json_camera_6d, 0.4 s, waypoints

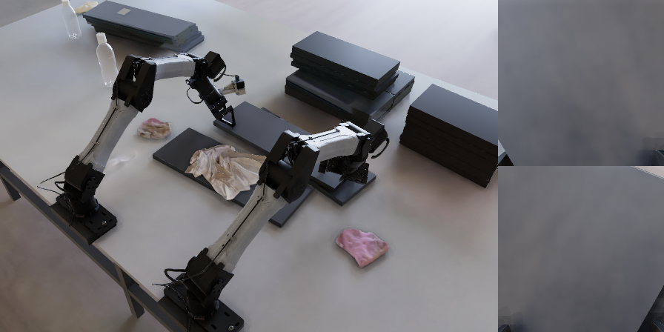R 267 23 1305, -7 30 95, 96 27 -2, 92. L -72 -166 1515, 50 65 57, 32 48 -82, 95. Camera 937, 0 -74 -67
{"right": {"position": [0.267, 0.023, 1.305], "rotation": [0.266, -0.913, 0.311, 0.962, 0.273, -0.019], "gripper": 0.092}, "left": {"position": [-0.072, -0.166, 1.515], "rotation": [0.804, -0.595, -0.029, 0.323, 0.476, -0.818], "gripper": 0.095}}

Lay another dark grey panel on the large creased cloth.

{"right": {"position": [0.248, 0.019, 1.311], "rotation": [0.251, -0.910, 0.330, 0.963, 0.268, 0.006], "gripper": 0.092}, "left": {"position": [-0.063, -0.159, 1.505], "rotation": [0.820, -0.572, -0.027, 0.307, 0.479, -0.822], "gripper": 0.095}}
